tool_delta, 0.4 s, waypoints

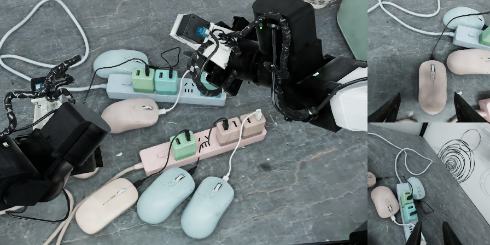R 17 538 449, -69 42 59, 41 -45 79, 27. L -194 643 335, -9 74 67, 99 -3 17, 76. Camera 724, 0 87 50, 100 0 0

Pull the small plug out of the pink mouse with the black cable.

R500500500500500500499 L482513534492502501499
